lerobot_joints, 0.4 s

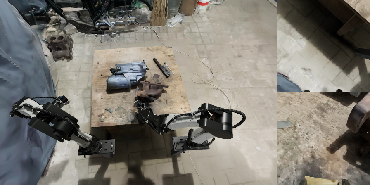R joints 71 86 30 12 28 22, 192 25 52, 65 45 -61, 58 -81 3, 38. L joints 61 93 66 -70 24 107, 179 466 93, 30 -30 -91, -69 -72 1, 29. Camera -142 49 900, 48 -3 -87, -4 -100 1
{"right_j1.pos": 70.6, "right_j2.pos": 86.5, "right_j3.pos": 30.4, "right_j4.pos": 12.3, "right_j5.pos": 27.7, "right_j6.pos": 22.0, "right_grip.pos": 41, "left_j1.pos": 61.3, "left_j2.pos": 93.1, "left_j3.pos": 65.9, "left_j4.pos": -70.4, "left_j5.pos": 23.8, "left_j6.pos": 106.8, "left_grip.pos": 30}

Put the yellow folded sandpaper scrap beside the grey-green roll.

{"right_j1.pos": 75.8, "right_j2.pos": 100.7, "right_j3.pos": 44.2, "right_j4.pos": 13.7, "right_j5.pos": 30.2, "right_j6.pos": 24.1, "right_grip.pos": 36, "left_j1.pos": 61.3, "left_j2.pos": 93.1, "left_j3.pos": 65.9, "left_j4.pos": -70.4, "left_j5.pos": 23.8, "left_j6.pos": 106.8, "left_grip.pos": 30}
